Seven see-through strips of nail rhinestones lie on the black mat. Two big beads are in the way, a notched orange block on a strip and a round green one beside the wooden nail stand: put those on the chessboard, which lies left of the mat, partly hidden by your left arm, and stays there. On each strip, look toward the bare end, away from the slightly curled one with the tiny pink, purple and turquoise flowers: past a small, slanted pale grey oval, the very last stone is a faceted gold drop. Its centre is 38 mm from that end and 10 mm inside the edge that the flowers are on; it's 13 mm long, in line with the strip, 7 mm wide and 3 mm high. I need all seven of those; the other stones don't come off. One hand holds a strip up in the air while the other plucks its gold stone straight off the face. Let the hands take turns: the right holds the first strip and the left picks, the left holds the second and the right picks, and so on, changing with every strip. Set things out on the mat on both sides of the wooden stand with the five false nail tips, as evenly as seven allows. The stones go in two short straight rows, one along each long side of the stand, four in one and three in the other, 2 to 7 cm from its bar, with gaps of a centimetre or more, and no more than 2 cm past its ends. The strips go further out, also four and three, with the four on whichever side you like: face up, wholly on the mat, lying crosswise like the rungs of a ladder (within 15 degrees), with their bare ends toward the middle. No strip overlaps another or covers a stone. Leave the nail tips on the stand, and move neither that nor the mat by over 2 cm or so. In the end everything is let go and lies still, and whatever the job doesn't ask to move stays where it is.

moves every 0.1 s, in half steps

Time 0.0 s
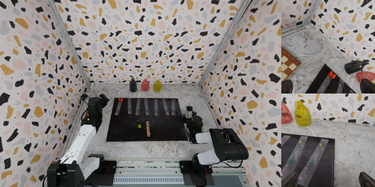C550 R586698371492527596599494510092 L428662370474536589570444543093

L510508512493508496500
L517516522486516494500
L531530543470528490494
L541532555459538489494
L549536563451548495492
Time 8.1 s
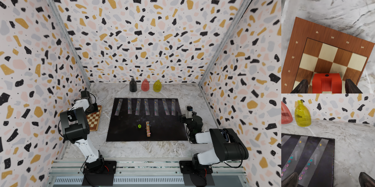C550 R586698371492527596599494510092 L404711374488595530593500536051

hold
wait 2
R501502502496502499500 L499472498499500498500
R501502504491504498500 L504446499
R502502508487506499493 L537428490498520499500
R506496513487508498493 L568416483496538499500
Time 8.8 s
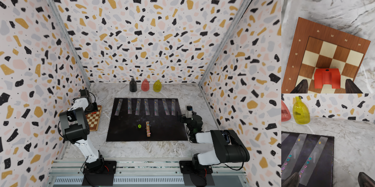C550 R586699372494531595599493509087 L405707372489595528594500534052

R503498512483508499492 L613434466491564498500
R505506509479510500500 L647456462489582497500
R504510507477510500493 L663478453485592498500
R504512507477512500495 L664496440479594500500
R504512507476512503493 L662500435478596502500
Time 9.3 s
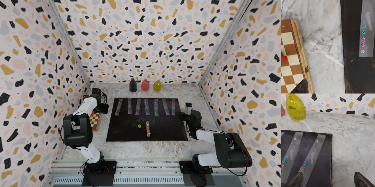C550 R587699374498541591600493505076 L433701367503597523599501484052

R506510507476514503495 L659496438480596504500
R507506509474514505492 L657494436483594505500
R506506507474514505495 L652492436483594507500
R506506507473516508492 L650492436484592511500
R506510505471516508494 L648490443484592511500
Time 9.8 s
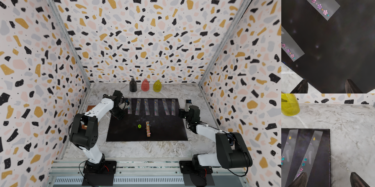C550 R588699377503553585600497499064 L466702357509599510571500430052

R506514505469516509491 L647494447487592514500
R505520503467516509494 L641498447486590517500
R505526503466518512490 L626500447489584520500
R504526501465518514493 L613498451491578519500
R504522501469518515492 L580496460494562516500
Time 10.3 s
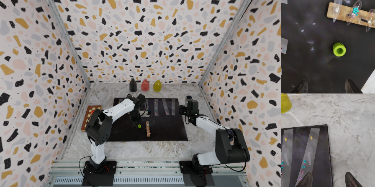C550 R588699380505566575599503490049 L496702349505600501523500403052

R506520498471518515495 L553496468494548516500
R505518494478514510500 L521494477495528512500
R502516493485508506500 L504494484496516509500
R502514491490506503500 L492494488496508507500
R503510495494504502500 L495494489496506507500
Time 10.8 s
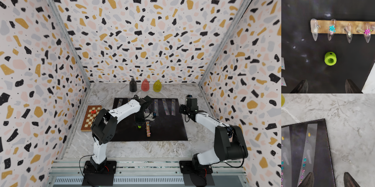C550 R588701379506573568599507485046 L501702347501600501509501400052

R501506498 L497494488495504506500
R502506499 L497494490497504505500
R502504499 L499496490497504505500
L500498492
R503496503 L501500496
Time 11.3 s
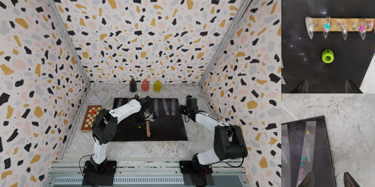C550 R588702379506574567598507483046 L500702346499600499507499400052

R501496504
R501498504
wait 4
L501518502
L502538501
L502560499
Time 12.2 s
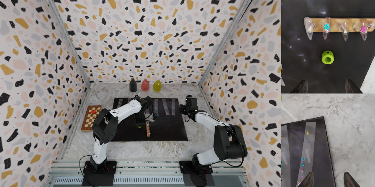C550 R588702379506574567598507483046 L500704345498600499506499400052

L501578498
L504572501501500498495
L508560506503500497495
L509542508505500494500
L508532506505500494500
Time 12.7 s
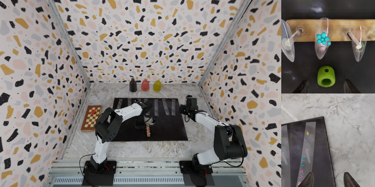C550 R588702379506574567598507483046 L500714345497600498506498400048

L504522501
L502516499
L502512499
L499512498
L499512496
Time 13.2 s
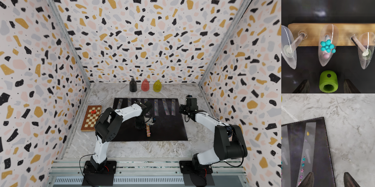C550 R588702379506574567598507483046 L501716346499600500506500400048

L499512496
L498510494
L499506498
hold
hold
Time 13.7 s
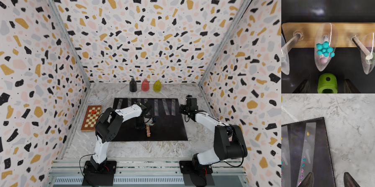C550 R588701379506574567598507483046 L500717345499600500506500400048

hold
hold
hold
L499500498498500501468
L499500498498500501468
L499498498498500501483
